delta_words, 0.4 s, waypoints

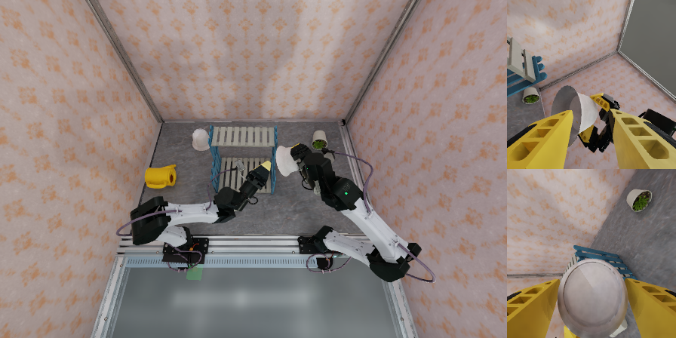R 176 648 417, -14 46 88, 50 80 -34, 85. L 44 638 381, 60 -34 72, 7 -88 -47, 46. Camera 985, 0 87 50, 100 1 0

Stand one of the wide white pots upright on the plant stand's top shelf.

R left 4 up 33 near 1 tipaway 3 cw 2 tipleft 6 close 11 L right 11 up 18 near 5 tipaway 2 cw 1 tipright 5 open 1
